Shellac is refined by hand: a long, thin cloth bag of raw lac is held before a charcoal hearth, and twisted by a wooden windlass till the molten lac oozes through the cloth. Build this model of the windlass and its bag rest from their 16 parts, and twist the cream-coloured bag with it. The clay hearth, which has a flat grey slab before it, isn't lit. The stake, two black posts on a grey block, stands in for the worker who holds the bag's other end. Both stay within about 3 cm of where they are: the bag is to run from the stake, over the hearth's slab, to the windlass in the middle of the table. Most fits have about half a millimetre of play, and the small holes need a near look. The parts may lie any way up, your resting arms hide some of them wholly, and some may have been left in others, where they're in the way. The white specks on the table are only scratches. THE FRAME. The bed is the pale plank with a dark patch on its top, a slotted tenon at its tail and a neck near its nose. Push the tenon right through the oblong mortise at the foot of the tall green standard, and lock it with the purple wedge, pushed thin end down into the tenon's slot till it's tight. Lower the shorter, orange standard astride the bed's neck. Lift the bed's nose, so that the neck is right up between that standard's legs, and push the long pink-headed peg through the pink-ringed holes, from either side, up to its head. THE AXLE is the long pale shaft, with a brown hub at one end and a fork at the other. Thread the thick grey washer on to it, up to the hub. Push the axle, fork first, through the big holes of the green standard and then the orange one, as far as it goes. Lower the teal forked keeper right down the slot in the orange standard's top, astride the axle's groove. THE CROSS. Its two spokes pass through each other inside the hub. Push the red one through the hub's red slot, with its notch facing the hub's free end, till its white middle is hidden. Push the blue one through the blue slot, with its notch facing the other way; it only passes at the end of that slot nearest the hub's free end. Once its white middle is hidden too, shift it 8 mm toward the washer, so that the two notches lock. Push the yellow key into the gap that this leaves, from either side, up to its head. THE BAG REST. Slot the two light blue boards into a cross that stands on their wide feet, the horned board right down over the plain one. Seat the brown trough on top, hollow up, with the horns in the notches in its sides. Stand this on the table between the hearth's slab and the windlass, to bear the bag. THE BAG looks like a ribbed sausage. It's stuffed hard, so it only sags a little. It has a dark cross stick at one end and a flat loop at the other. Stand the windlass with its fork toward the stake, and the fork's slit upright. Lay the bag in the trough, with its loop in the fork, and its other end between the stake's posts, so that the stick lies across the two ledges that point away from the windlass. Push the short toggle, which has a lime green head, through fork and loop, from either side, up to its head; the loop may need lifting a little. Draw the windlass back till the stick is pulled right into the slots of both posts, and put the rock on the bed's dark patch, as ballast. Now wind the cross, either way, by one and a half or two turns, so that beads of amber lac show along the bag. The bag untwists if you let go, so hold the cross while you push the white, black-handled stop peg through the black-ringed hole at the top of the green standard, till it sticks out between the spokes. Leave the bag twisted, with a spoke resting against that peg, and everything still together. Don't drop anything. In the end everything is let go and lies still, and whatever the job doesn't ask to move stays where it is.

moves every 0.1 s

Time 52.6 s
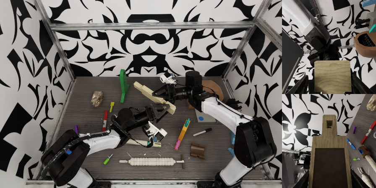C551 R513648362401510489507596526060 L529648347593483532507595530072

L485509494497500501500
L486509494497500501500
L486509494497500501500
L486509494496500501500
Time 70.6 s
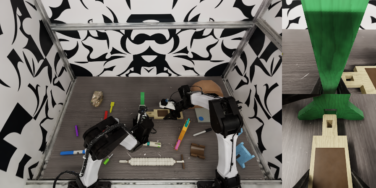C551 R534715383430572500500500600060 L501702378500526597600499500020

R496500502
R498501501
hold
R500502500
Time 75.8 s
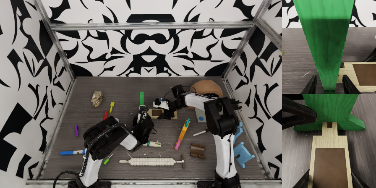C551 R526715384431572501501499600060 L501704378500528596600501500043

L502495501
L502494501
L501492493
L501491486
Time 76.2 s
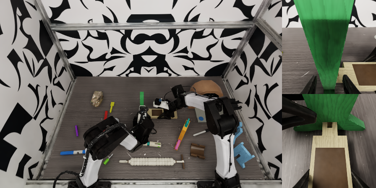C551 R526715384431572501501499600060 L501704378500528596600501500043

L498485473501502499500
L492478464501504499500
L490474469502503499500
L482470476502508499500
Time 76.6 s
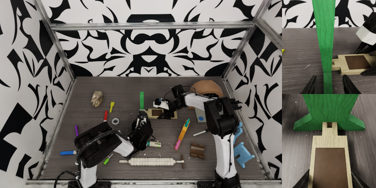C551 R526715384431572501501499600060 L501699368507527596600499493043

L474472480501514501500
L472476481500521503500
L478476487501525502500
L490488492500529503500
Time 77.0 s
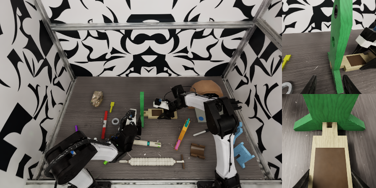C551 R526715384431572501501500600060 L491690364522526594598497478043

L497500494499532505500
L503510498499534506500
L508514500500535505500
L512515502501536503500
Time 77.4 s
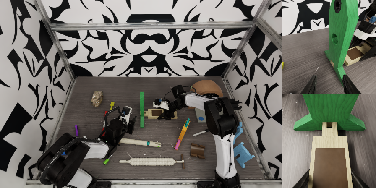C551 R526715384430572501501500600060 L487694366543531585589499455043

L514516503502536502500
L516510505504536500500
L517501509507536498500
L516499510508536498500
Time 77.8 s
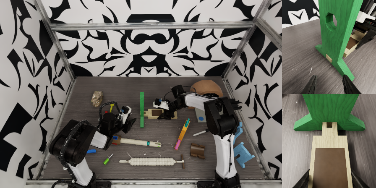C551 R526715384430572501501500600060 L487703371565535568573497432043

L513502508507536499500
L511507506506536499500
L509513503504535500500
L507518501501535500500
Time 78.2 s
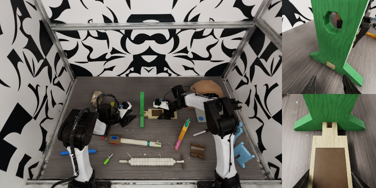C551 R526715384430572501501500600060 L489705378582531547550500413043

L505519499500534501500
L504519498499534500500
L502521496498533500500
L506523492496531499500
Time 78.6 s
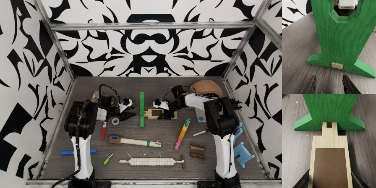C551 R526715384430572501501500600060 L490710385592533523522505403043

L509523489494529499500
L517516481493521498500
L523508475493514497500
L524502473493509497500
